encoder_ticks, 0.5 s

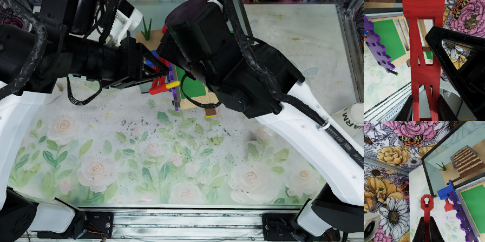R joints 51 102 122 -56 17 65, 339 31 378, 72 41 -56, -9 -74 -67, 6. L joints -26 90 114 -76 38 -35, 269 59 368, 16 -76 -63, -16 -65 75, 31. Camera -1 3 844, 34 2 -94, 1 -100 -2
2623,3211,3438,1410,2245,2789,6,1752,3076,3345,1184,2480,1653,31

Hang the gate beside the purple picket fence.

2622,3210,3437,1416,2244,2788,0,1752,3080,3353,1176,2476,1657,47
